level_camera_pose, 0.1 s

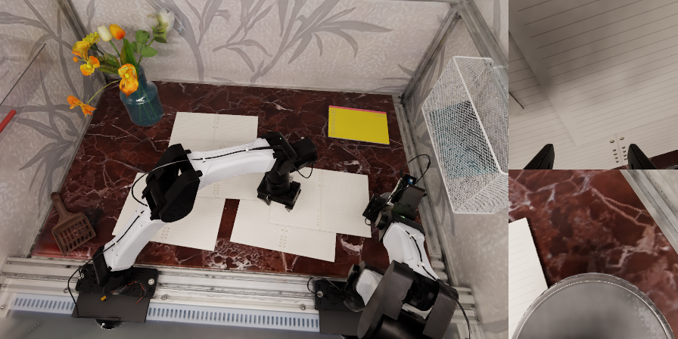R 394 811 371, 31 78 54, 87 0 -50, 73. L 89 806 386, 12 99 -10, 90 -15 -41, 58. Camera 860, 2 85 53, 100 -2 0
R598703343531578554587500450073 L522702346512599490590485459058

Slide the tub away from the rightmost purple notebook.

R599702343531578554587500450068 L522702346512599490590485459059
